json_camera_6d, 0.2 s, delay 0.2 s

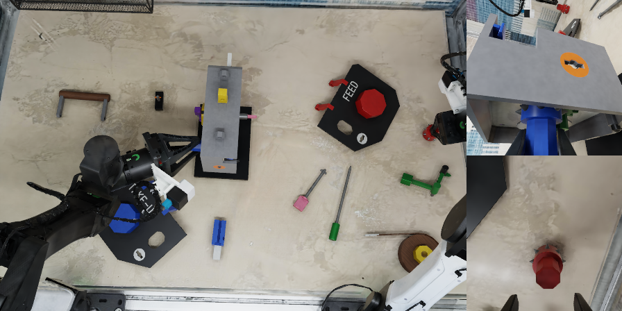R 468 -59 994, -6 5 100, 97 -21 7, 46. L -80 -19 890, 90 -34 28, -3 59 81, 22. Camera 1002, 1 -30 -95
{"right": {"position": [0.468, -0.059, 0.994], "rotation": [-0.218, -0.975, 0.040, 0.974, -0.214, 0.071], "gripper": 0.046}, "left": {"position": [-0.080, -0.019, 0.890], "rotation": [0.444, 0.734, -0.514, -0.032, 0.586, 0.810], "gripper": 0.022}}

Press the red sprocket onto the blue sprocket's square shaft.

{"right": {"position": [0.465, -0.063, 1.016], "rotation": [-0.227, -0.973, 0.048, 0.972, -0.223, 0.072], "gripper": 0.046}, "left": {"position": [-0.080, -0.019, 0.890], "rotation": [0.445, 0.733, -0.514, -0.032, 0.587, 0.809], "gripper": 0.000}}
